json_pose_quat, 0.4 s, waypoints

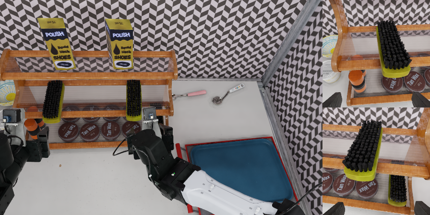R 399 -46 191, 88 11 -47, 13 -99 2, 79. L 391 273 208, 91 -5 -42, -5 -100 1, 81. Camera 9 -3 895, 55 -11 -83, -6 -99 9
{"right": {"position": [0.399, -0.046, 0.191], "rotation": [0.025, -0.855, -0.062, -0.515], "gripper": 0.079}, "left": {"position": [0.391, 0.273, 0.208], "rotation": [0.016, 0.842, -0.021, 0.538], "gripper": 0.081}}

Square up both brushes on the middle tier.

{"right": {"position": [0.384, -0.106, 0.193], "rotation": [0.052, -0.819, -0.085, -0.565], "gripper": 0.086}, "left": {"position": [0.364, 0.326, 0.205], "rotation": [0.041, 0.817, -0.056, 0.573], "gripper": 0.091}}
